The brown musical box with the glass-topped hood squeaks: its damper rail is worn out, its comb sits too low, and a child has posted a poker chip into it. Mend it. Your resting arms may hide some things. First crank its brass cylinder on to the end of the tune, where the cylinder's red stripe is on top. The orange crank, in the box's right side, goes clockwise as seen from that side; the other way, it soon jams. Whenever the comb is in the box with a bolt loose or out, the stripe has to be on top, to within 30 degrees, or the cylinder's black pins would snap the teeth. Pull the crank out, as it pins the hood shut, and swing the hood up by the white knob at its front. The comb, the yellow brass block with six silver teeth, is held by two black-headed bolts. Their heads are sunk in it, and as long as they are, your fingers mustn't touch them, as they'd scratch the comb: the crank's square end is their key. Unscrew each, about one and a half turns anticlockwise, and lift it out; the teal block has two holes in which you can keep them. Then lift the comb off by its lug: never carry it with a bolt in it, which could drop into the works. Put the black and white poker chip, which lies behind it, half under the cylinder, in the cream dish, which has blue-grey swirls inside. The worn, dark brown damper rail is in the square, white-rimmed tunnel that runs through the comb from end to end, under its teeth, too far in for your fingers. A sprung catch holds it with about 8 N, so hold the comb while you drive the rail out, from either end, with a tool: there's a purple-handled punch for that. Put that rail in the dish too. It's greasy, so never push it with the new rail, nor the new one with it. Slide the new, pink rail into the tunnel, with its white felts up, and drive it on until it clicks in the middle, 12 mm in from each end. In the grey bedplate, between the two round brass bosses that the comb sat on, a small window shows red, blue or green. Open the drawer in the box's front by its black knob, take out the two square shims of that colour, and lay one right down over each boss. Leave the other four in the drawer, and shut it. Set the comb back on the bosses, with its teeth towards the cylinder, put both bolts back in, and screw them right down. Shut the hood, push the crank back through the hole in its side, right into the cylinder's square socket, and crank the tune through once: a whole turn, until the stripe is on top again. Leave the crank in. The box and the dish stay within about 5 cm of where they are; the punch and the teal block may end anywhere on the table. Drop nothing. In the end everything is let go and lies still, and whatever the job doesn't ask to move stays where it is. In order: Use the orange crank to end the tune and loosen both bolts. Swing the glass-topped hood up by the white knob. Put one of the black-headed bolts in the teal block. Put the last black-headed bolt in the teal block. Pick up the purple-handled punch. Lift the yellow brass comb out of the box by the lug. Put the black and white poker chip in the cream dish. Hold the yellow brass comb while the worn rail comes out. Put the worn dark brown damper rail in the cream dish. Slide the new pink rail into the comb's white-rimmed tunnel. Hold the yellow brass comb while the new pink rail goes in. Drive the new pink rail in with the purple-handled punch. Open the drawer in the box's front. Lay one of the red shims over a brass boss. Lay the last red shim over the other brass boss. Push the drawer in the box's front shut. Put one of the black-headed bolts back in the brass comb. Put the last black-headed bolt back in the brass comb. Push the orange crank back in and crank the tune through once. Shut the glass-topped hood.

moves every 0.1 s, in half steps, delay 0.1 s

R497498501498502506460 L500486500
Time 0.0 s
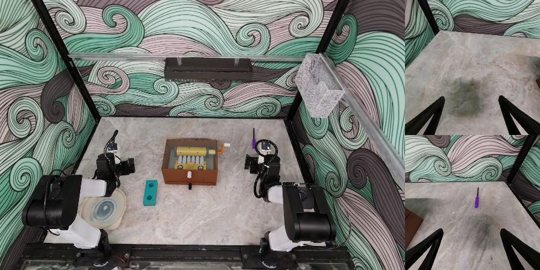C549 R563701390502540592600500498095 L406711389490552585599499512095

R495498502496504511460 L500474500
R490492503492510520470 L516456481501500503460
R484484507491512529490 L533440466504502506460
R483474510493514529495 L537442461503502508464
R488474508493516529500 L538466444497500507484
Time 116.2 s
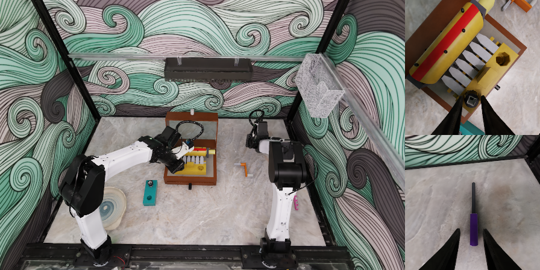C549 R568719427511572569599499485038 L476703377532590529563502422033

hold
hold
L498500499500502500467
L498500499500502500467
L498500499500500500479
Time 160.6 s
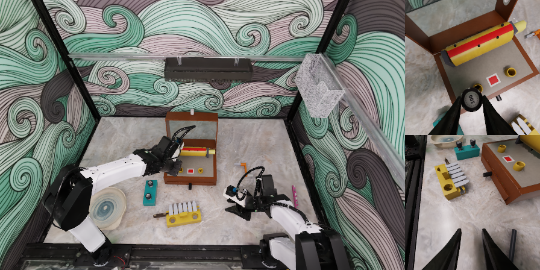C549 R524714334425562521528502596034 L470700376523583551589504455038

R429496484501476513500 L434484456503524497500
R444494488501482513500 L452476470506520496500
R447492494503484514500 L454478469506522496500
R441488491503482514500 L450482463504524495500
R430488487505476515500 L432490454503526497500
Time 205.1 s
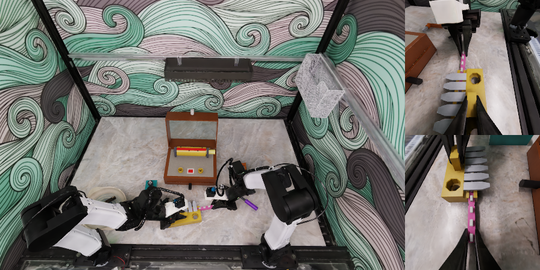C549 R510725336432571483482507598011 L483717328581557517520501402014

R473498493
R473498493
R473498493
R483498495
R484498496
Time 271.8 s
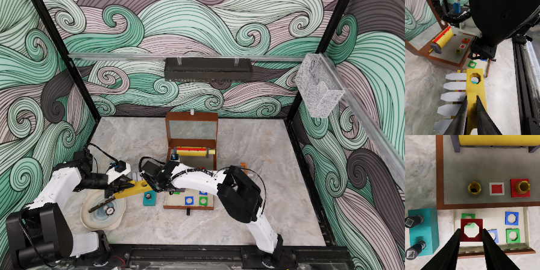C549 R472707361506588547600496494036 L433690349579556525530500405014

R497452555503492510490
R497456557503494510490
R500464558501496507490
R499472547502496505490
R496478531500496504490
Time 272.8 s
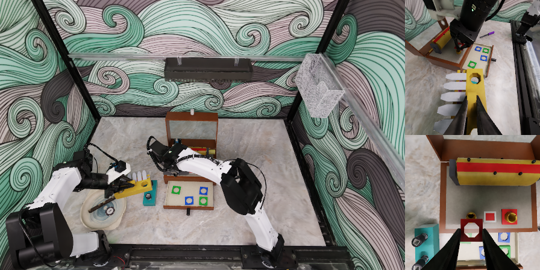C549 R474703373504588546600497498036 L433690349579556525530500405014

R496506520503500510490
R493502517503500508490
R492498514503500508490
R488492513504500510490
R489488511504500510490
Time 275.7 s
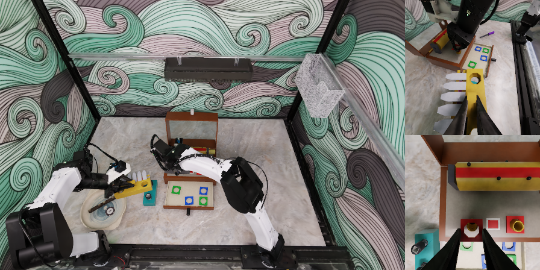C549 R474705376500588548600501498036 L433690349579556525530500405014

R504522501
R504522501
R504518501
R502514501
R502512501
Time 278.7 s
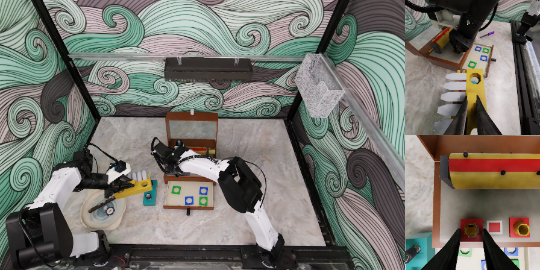C549 R474710376502588547600499498036 L433690349579556525530500405014

hold
R503488499
R503486499
R503486499
R503492499
R503498499
R503498499502500501518
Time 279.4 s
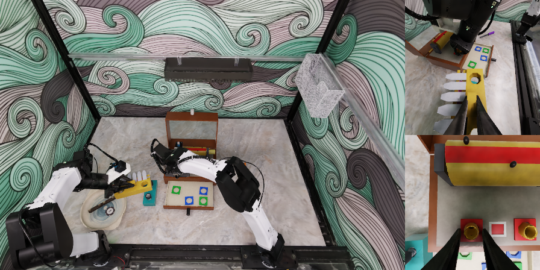C549 R474712376503589546600498498036 L433690349579556525530500405014

R503496499502500501518
R502496501502500501514
hold
hold
hold
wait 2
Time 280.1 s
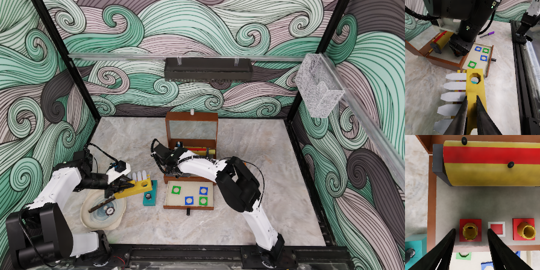C549 R474712376503588547600498498053 L433690349579556525530500405014

R498486499
R498476499
R501454486500500500493
R505434472500500500493
R509442445
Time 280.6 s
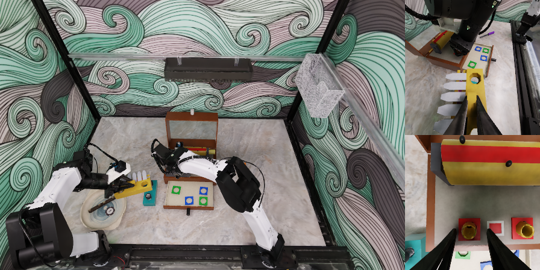C549 R476710374504589546600497497047 L433690349579556525530500405014

R514458428505500504500
R514486411506500502500
R506500436
R500504446507504505500
R500502446510504508500
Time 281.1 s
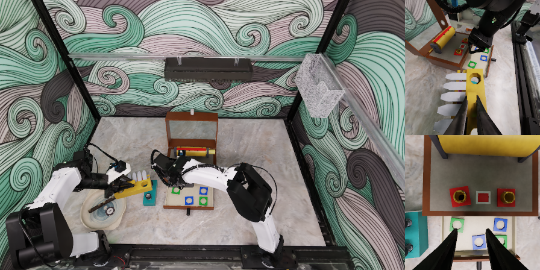C549 R479709360504589545600496500047 L433690349579556525530500405014

R509500430510504506500
R499490450510504508500
R493490448510504508500
R498498445510504508500
R511506429509504506500
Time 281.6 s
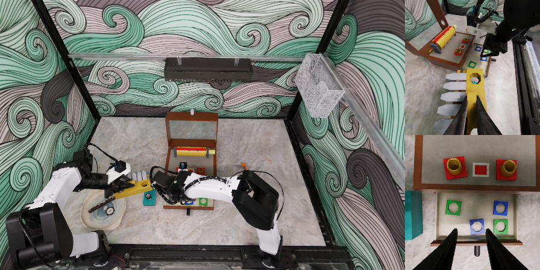C549 R482712347504589546600497498047 L433690349579556525530500405014

R504500446509504506500
R499500450510504508500
R497504458510506508500
R504510457509504506500
R501508460507504505500
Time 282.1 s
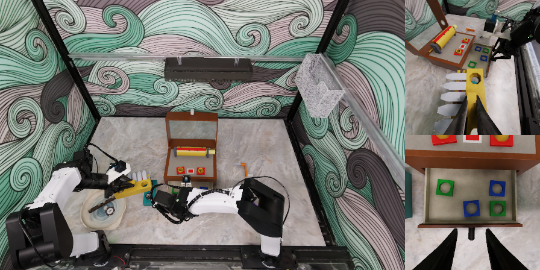C549 R485716334504588547600497498047 L433690349579556525530500405014

R497498475507504505500
R496500490509504506500
R494506498509504506500
R496510500507502505500
R493510501505500504500
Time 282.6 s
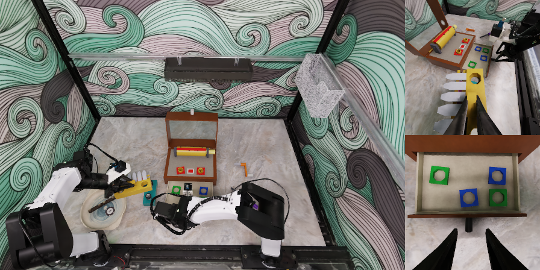C549 R485719331503588548600498497047 L433690349579556525530500405014

R491510501506500502500
R491514501
R494516500
R496518499
R498516499
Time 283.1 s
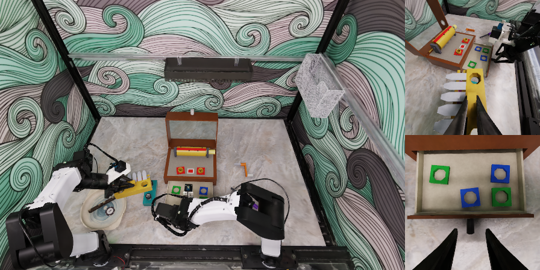C549 R485721331501587549600501496047 L433690349579556525530500405014

R498514499
R498510499
R500510500504500495500
R500510500504498495500
R500510500504498495500
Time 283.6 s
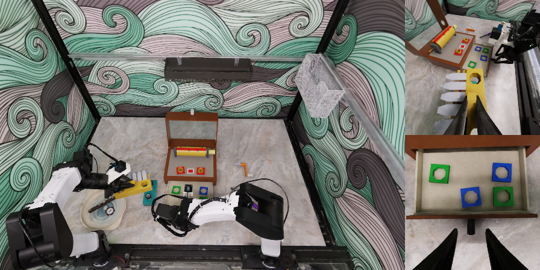C549 R484721331501587549600501496047 L433690349579556525530500405014

R500508500
hold
hold
hold
hold
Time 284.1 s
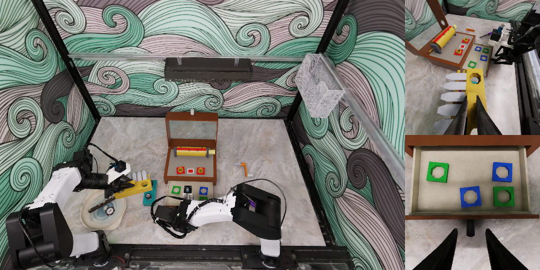C549 R484723331502586550600499497047 L433690349579556525530500405014

hold
R499504502
R499508504
R500516522
R503522540
R504516564
R506510582
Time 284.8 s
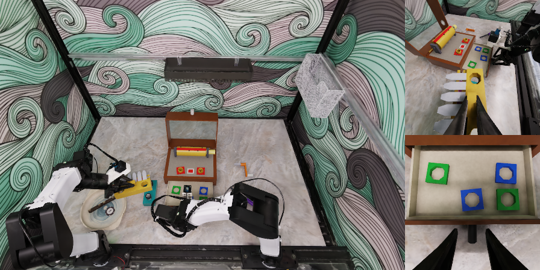C549 R484725335502586551600499496047 L433690349579556525530500405014

R501502589
R494498590
R485494591499494504500
R483492586498492506500
R482492562498492506500
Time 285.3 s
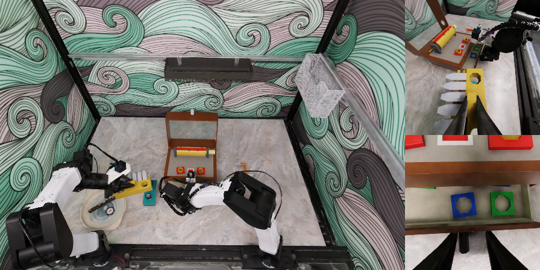C549 R487726353506586551600497494047 L433690349579556525530500405014

R481492553498492506500
R481492546498492506500
R482494540498494506500
R485494537498494506500
R485494533497494507500
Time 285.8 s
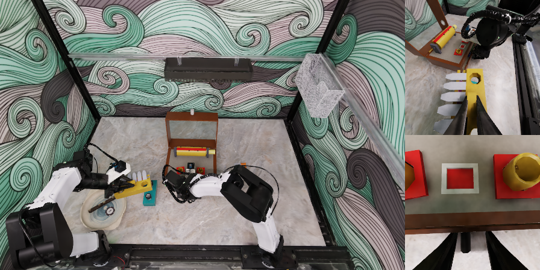C549 R487726361505586551600496495047 L433690349579556525530500405014

R485494526497496507500
R486494520497496507500
R484494513499498508500
R484494509499498508500
R484494509499498508500
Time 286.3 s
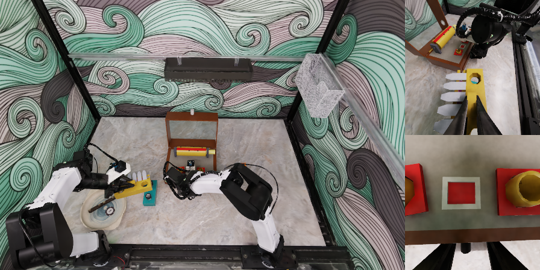C549 R487726363505586551600496496047 L433690349579556525530500405014

R485492505499498508500
R487492499498498506500
R490492492
R492490488
R492490482
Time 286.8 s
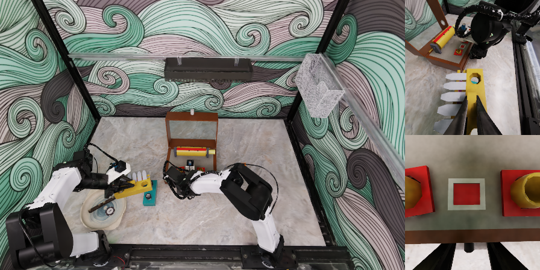C549 R486726363503586550600498497047 L433690349579556525530500405014

R496488479
R497488480
R500488483
R503488488
R504488489
R504488491
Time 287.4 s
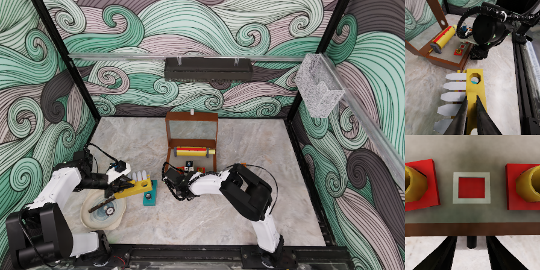C549 R485726362503587550600498497047 L433690349579556525530500405014

R504488491
R503490493
R502494494
hold
hold
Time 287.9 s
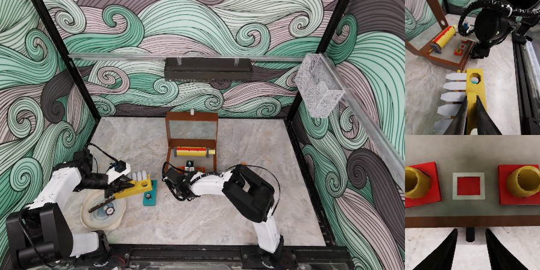C549 R485724361502587550600499497047 L433690349579556525530500405014

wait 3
R499492493
R499482487
R498456473
R499432465
R500442474
R514450491509492506500 L500488500
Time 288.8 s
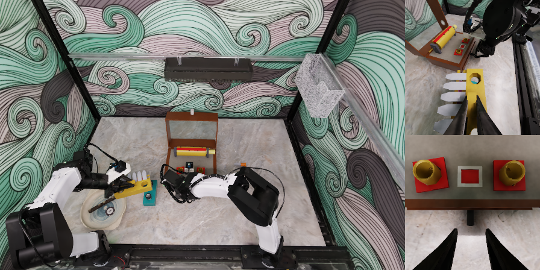C549 R485717354500587549600500499047 L433690349579556525530500405014

R530458506515482506500 L500478500
R541468510520472508500 L525474514500504500490
R533470520523466512500 L550472531502508501490
R515476527523468513500 L559476536502510501490
R505480526523468513500 L561486548502506501490
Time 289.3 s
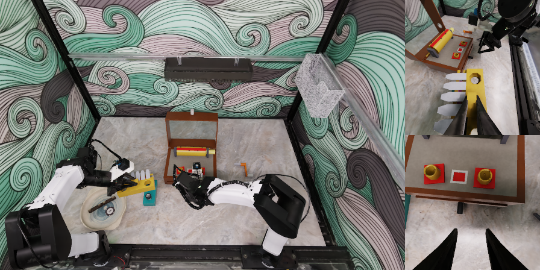C549 R495713352491583555599503512047 L440687349581556519524499403014

R500478526523466513500 L560496561501504503490
R506478524523466513500 L566504567503504503490
R507474525524466516500 L571504571505504504490
R506472524526464517500 L571500576509504504490
R504470523526464517500 L571498580512504503490
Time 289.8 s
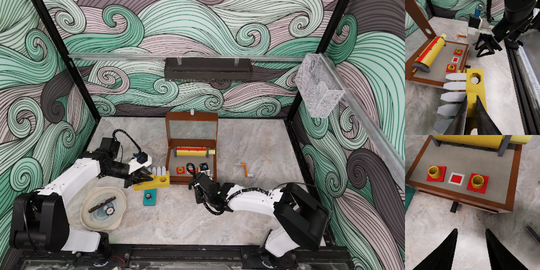C549 R501712353476577559595507529047 L454688356582556510515495401014

R504468523526464517500 L573496581512504503490
R502466522526462517500 L574498579512504503490
R503468520526462515500 L575498577512504503490
R503466519526460515500 L577496578514504501490
R504466517528460516500 L577496576514506501490
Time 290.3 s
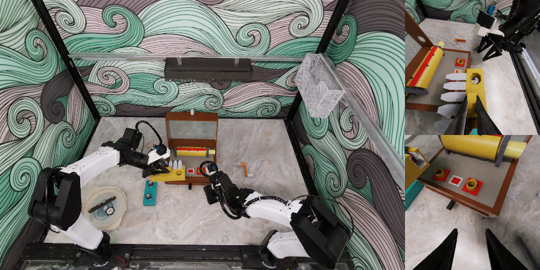C549 R508710354461570560588510546047 L469690366582557502507494400014

R504464517528460516500 L579496577514506501490
R507464514530458516500 L580502575515506500490
R507462514532454517500 L579510571513506499490
R504464510530458516500 L565510558513504501490
R505460509532452517500 L545520544513500501490
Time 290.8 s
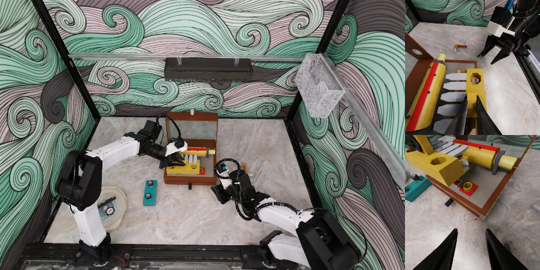C549 R516709355444559558577511562047 L485694376582557496499494400014

R510458506535448516500 L527528530513498501490
R504462506531456514500 L516520526513496499490
R502464501532456513500 L510516523513496501490
R500468496530454512500 L507512520511496500490
R510476497527458513500 L507510520510496502490
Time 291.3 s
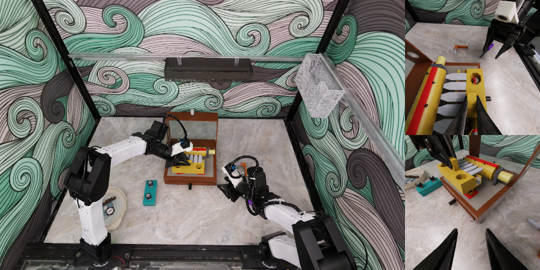C549 R521705357430548553563508577047 L487696377582557496498496400014

R503480499522466509500 L505510519510496502490
R497478497522468509500 L505510519510496502490
R498474499522470509500 L504508517508496501490
R506474507520474508500 L502506512506498500490
R508474507520474508500 L501502507
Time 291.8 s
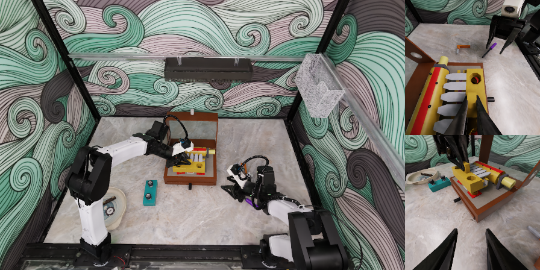C549 R524704356421542546552505585047 L488697379582557500500500400014

R506476507519474507500
R507480503516476509500
R502486501512482507500
R498486499510486506500
R496488500507490505500
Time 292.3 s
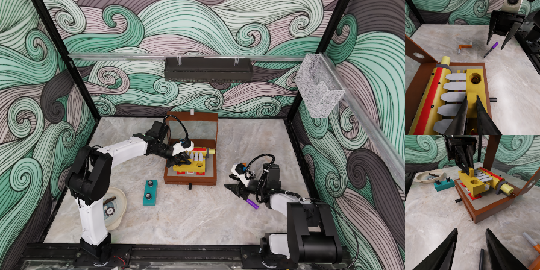C549 R525703356417537542546502589047 L488697379582557500500501400014

R497490503505492504500
R498490506505494504500
R500490506505494504500
R500492506506496502500
R500492506
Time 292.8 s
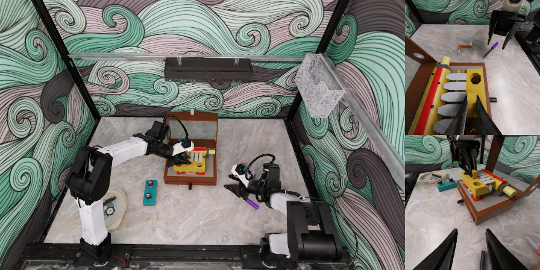C549 R525702356415535540543501590047 L488697379582557500500501400014

R499496504
R499496504
hold
hold
hold
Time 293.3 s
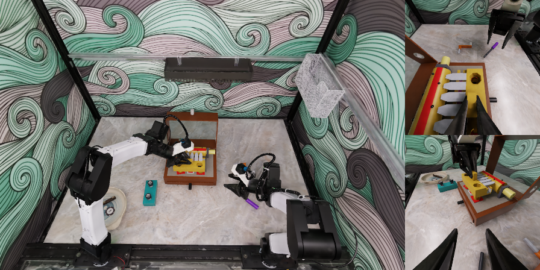C549 R525702356415535540542500591047 L488697379582557500500501400014

hold
hold
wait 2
L503500497
L506500496
L506500496501500498490
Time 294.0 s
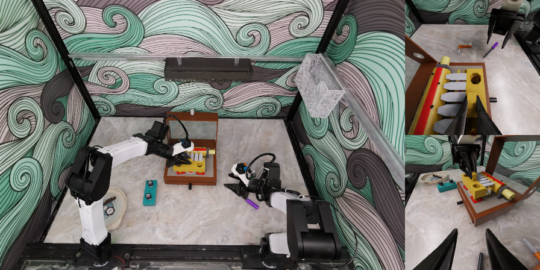C549 R525701356415535540542500591047 L488697379582557500500501400014

L506500496
L503502499
L502498505
L503496508
L503496508
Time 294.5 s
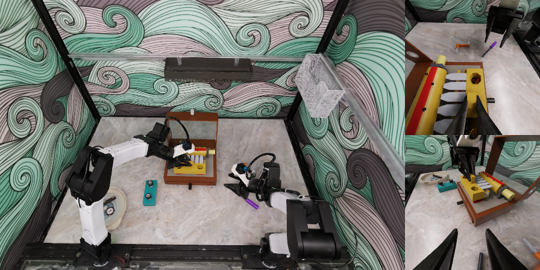C549 R525701356415535540542500591047 L489698378582557499499499400014

L503498508
L501498507
L501496507
L502496505
L502496505
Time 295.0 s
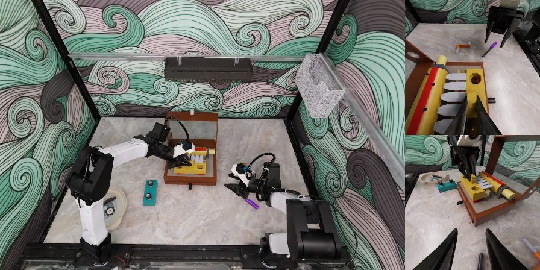C549 R525702356415535540543500590047 L489698378582557499499500400014

L502496505
L502496505
L501496503
hold
hold
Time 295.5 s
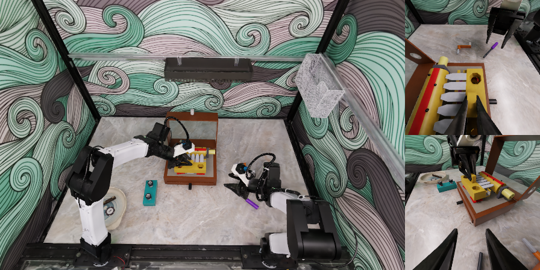C549 R525702356415535540543499590047 L489698378583557500500501400014

hold
L499502502
L499504504
L499506504
L499510502
L499514502
L497518501
L497516501
L497512501
